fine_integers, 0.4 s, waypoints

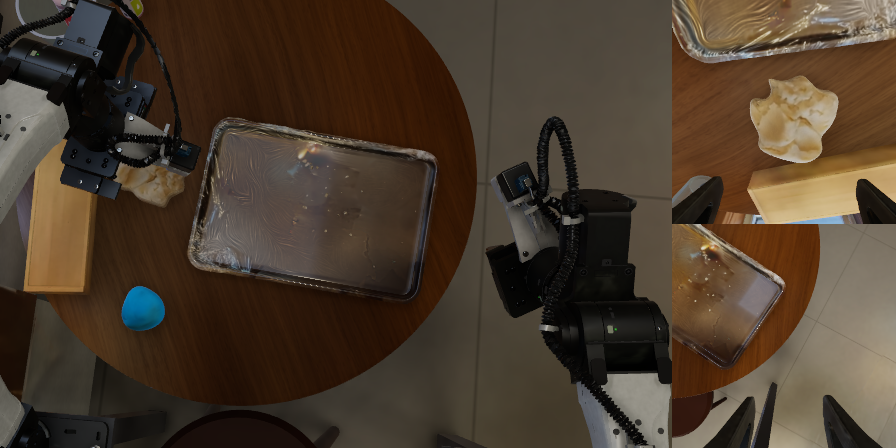R 270 -251 179, 43 23 -87, 48 -88 1, 48. L 364 214 93, -1 -7 -100, -98 22 0, 93. Camera 103 -68 1091, 19 2 -98, 8 -100 0
26971,-25055,17949,-28366,-7266,-7446,4837,36380,21354,9332,19281,-24143,669,9347

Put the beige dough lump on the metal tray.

26923,-25063,17922,-28383,-7153,-7389,4968,36518,21792,9160,19321,-24159,384,9392
